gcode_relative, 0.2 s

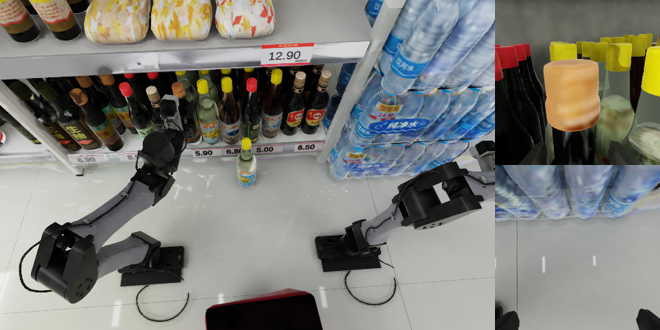R 103 -591 88, 46 1 -89, -1 -100 -2, 92. L 357 168 185, 97 -20 11, -19 -98 -3, 50. Camera -168 22 787, 47 -3 -88, -7 -100 0

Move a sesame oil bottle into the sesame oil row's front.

T2 G91 G1 X0.4 Y-0.7 Z0.5 A-0.4 B0.0 C0.1 S50.3
